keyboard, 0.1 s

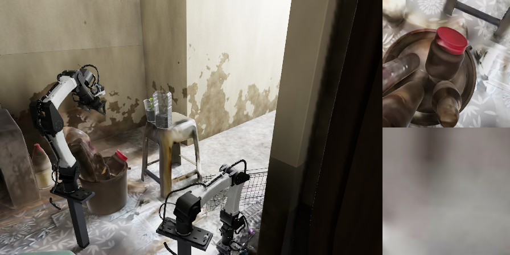R 180 1118 951, -2 100 0, -67 -2 -74, 47. L -502 446 1268, 19 86 47, 92 1 -40, 94. Camera 1107, 0 39 92, 100 0 0

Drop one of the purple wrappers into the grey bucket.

R> f1 x7
